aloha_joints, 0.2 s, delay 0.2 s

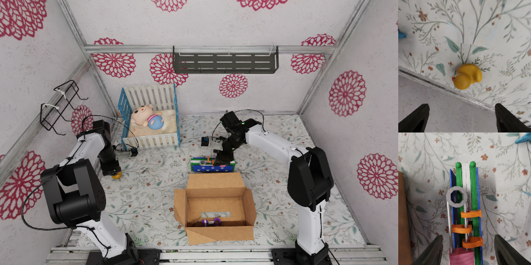R joints 29 121 100 -54 -24 -54, 372 -15 108, 2 49 -87, 100 -6 -1, 65. L joints 18 106 79 -56 -9 84, 344 445 91, 9 20 -97, -91 -39 -16, 78. Camera -57 52 803, 64 1 -77, -1 -100 -1
[0.322, 1.848, 1.386, -0.972, -0.164, 1.473, 0.85, 0.506, 2.105, 1.751, -0.942, -0.426, -0.934, 0.71]

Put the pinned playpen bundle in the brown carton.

[0.331, 1.934, 1.368, -0.936, -0.136, 1.693, 0.87, 0.528, 2.148, 1.713, -0.862, -0.422, -0.917, 0.72]
